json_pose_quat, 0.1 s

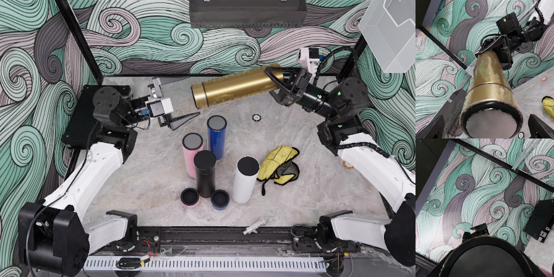R 302 -95 412, 41 89 21, 47 -1 -89, 64. L 253 98 394, 22 -97 14, -65 -25 -72, 88. Camera -176 46 858, 55 1 -83, 1 -100 -1
{"right": {"position": [0.302, -0.095, 0.412], "rotation": [0.705, -0.630, -0.004, -0.327], "gripper": 0.064}, "left": {"position": [0.253, 0.098, 0.394], "rotation": [0.199, 0.310, -0.580, 0.727], "gripper": 0.088}}

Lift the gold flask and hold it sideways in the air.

{"right": {"gripper": 0.047}, "left": {"position": [0.255, 0.098, 0.388], "rotation": [0.206, 0.320, -0.578, 0.722], "gripper": 0.089}}
